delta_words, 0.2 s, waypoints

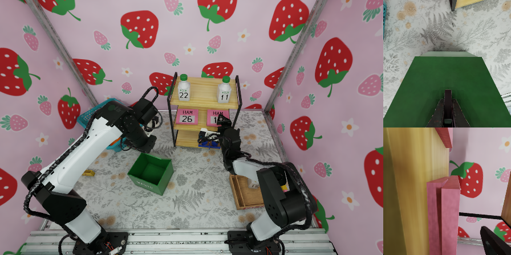R 136 599 521, -10 11 99, -1 -99 11, 83. L -180 552 340, 6 98 16, 93 0 -36, 9. Camera 791, 0 77 63, 100 0 0

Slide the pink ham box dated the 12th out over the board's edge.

R left 3 down 43 near 1 tipnear 1 open 1 L right 1 down 2 tipaway 0 close 6
